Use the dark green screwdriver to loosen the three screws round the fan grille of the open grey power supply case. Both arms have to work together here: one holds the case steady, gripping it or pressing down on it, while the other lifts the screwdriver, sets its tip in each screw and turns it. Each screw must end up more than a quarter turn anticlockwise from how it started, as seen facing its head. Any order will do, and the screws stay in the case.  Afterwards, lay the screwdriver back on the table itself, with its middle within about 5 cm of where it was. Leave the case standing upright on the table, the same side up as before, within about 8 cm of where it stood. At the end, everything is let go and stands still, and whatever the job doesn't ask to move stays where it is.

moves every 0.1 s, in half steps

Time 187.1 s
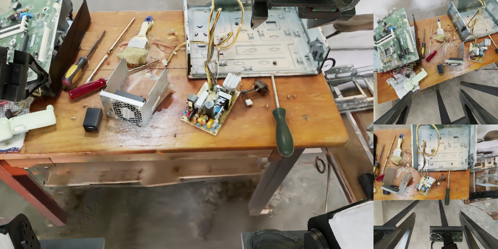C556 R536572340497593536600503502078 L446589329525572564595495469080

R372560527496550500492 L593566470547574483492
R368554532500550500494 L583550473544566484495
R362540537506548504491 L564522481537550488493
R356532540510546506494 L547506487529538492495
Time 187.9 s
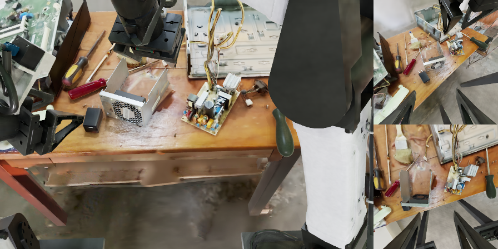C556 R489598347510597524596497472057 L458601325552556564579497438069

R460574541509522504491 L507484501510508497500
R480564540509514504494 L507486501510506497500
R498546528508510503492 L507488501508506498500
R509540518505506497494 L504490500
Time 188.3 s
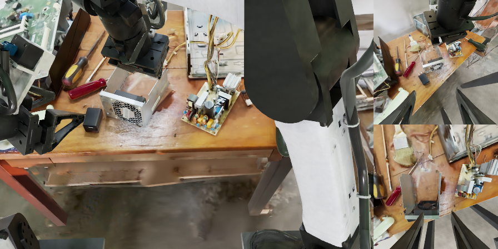C556 R484608351508596526594502467047 L459599325555553565577498436069

R509524513504506495500 L503496501
R511512512503506496500
R510506515505506497500
R508506516505504497500
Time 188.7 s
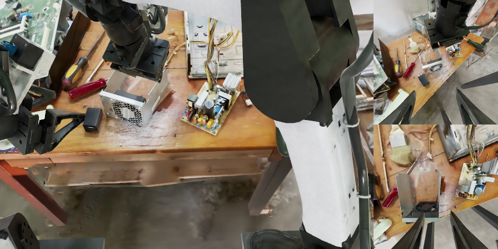C556 R484610351508596526594501467045 L459599325555552565576499436069

R509506513505504497500
R507504514505504497500
R508502512503504496500
R505502509
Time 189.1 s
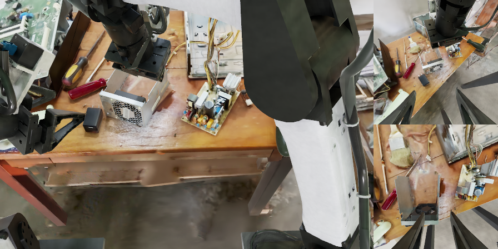C556 R485610352509596527594500465045 L459599325555552565576499436069

R501502506
R499496503
R497494504
R496494502
R496494502
R496494502
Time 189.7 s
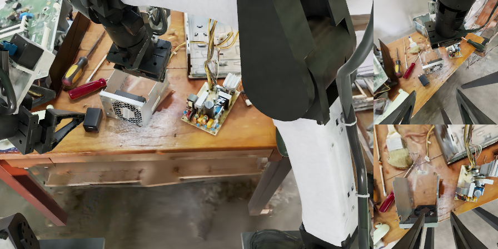C556 R486611353510596527594500465045 L459599325555552565576499436069

R496494502
R498496501
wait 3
R511522495496500497500
R522546491494500492500
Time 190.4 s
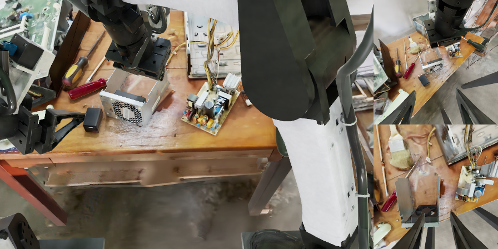C556 R485611353510596527594500465045 L459599325555552565576499436069

R529566494492500493500
R530576501492500493500
R524574508495498496500
R518572509495496496500
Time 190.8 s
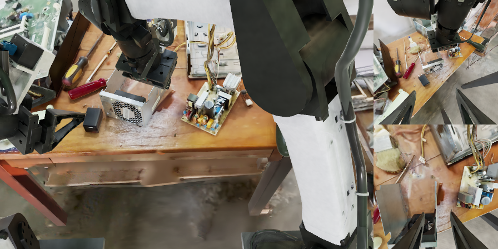C556 R488620356511596527592500462045 L459599325555552565576499436069

R513562507495494496500
R509554509496494497500
R504538507497494499500
R503528505497494499500
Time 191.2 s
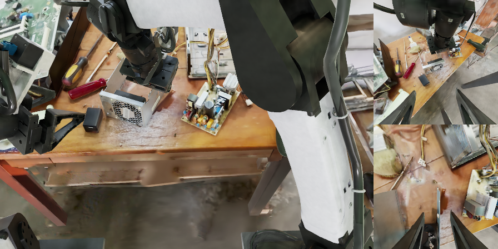C556 R488625359510595528593502462045 L459599325555552565577499436069

R504520498497494499500
R504518494496494497500
R504518491496496497500
R503518489496496497500
R504518491496496497500
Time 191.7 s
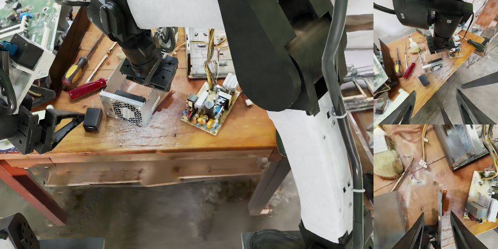C556 R488626360509595529593503462045 L459599325555552565577499436069

R504518491496496497500
R503516489496496497500
R503510492
R500506496
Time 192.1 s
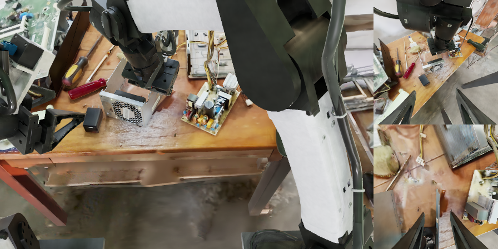C556 R489627359510595528593501463045 L459599325555552565577499436069

R498502496
hold
hold
hold
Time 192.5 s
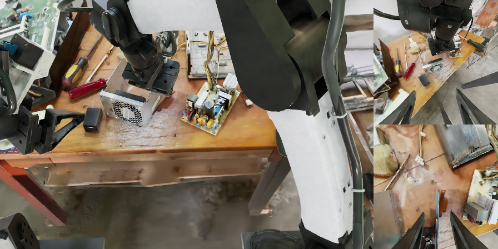C556 R489628359510595528593501464045 L459599325555552565577499436069

R497500499498500501460
R497500499498500501460
R497498499498500501480
hold
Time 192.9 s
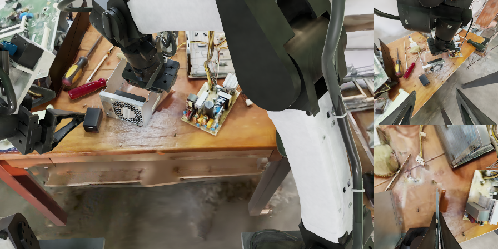C556 R489628359510595528593501463003 L459599325555552565577499436069

hold
hold
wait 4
R491480505502498504498
R486462507505498506498
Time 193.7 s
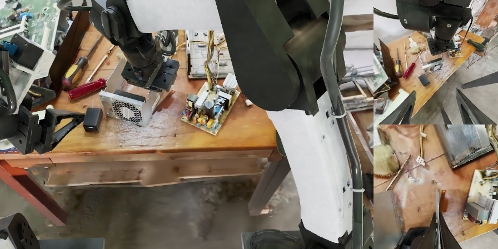C556 R489627359510596527593500464003 L459599325555552565577499436069

R485434510508500507498
R482408514510500511498
R486380516513502512498
R488360513513502512498
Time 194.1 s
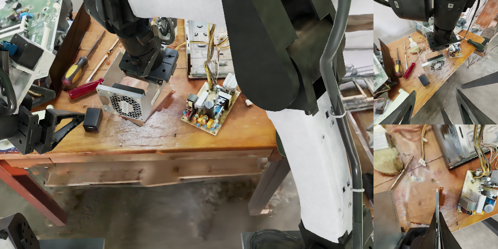C556 R489619358512596524594497465003 L459599325555552565577499436069

R510348506511506508498 L512500501
R528344502511510508498 L524500503
R572368501514522511498 L557504507500498496500
R614390502518534513498 L583510509496496493500
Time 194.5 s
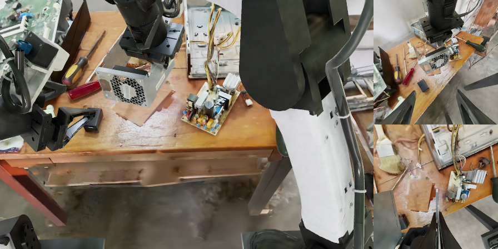C556 R495605356515597520592493462003 L466598326558548566573506432069

R657408498520546512498 L599516510490490489500
R675426491518552509498 L598520515487482488500
R673442490517552507498 L596526521485476492500
R668452495517550507498 L593532524486472494500
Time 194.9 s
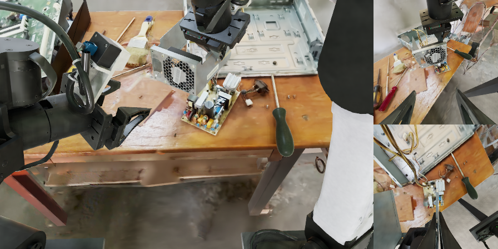C556 R522599355519597516580494441003 L489597327565543563568504427069

R666458509516548505498 L596534525488470495500
R667460518514546506498 L599534521492470497500
R659464533513540507498 L603534517495472498500
R654468542511536508498 L609526516499474498500
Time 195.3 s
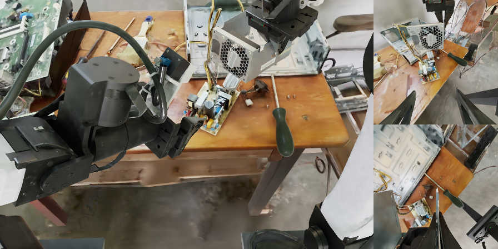C556 R551597359522597511562495421003 L510605326564546562570500428069

R640468550511530508498 L620510519506476495500
R628470560511526508498 L631500523509476491500
R602478551507520505498 L629518524508474494500
R584478542506516504498 L627534525506474495500
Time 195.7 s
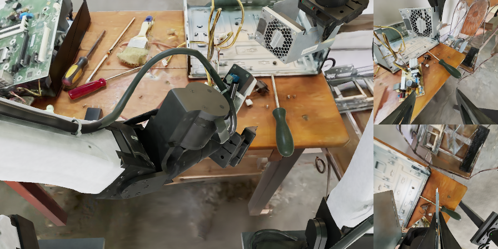C556 R572597368520598508548497412003 L533611327561543566573501432069

R556474530508512503498 L615548527504474495500
R540470525510508502498 L608552528504474495500
R521470514512506501498 L590544526504476495500
R510472511512504501498 L578536521506478495500
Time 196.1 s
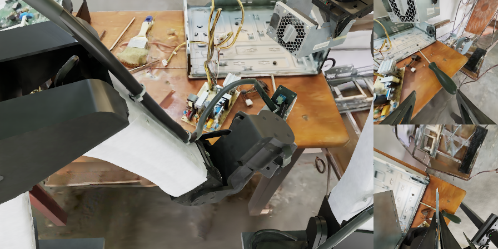C556 R577597371519598506545497411003 L550622329555543571578502438069

R505474506511504499498 L554516517505482493500
R507472505511504499498 L540508516505486493500
R507472505511504499498 L524496512504488495500
R507472505511504499498 L519492511504492495500
